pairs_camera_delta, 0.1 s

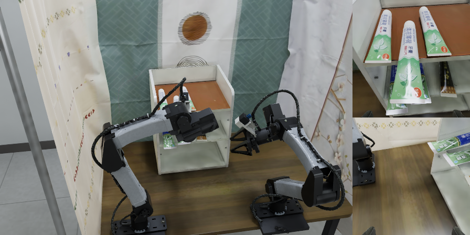R 219 103 1302, -91 29 30, 10 -54 83, 70. L 22 9 1260, -8 -22 97, 100 -4 8, 69. Camera 1061, -1 -83 -55

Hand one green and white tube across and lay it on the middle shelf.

R: position x=+0 y=+0 z=+0 grip=-1 | L: position x=+5 y=-12 z=+28 rotation rx=+0.1 ry=+2.9 rz=+0.0 grip=-5
